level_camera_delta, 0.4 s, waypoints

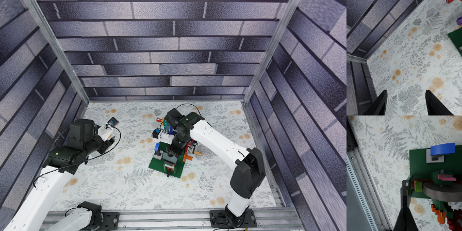R -12 707 346, -37 92 -12, 34 26 90, 4. L -287 623 400, 11 64 76, 73 47 -50, 56. Camera 903, 0 78 63, 100 0 0

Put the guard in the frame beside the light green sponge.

R501505497499498498496 L492495495498500500499
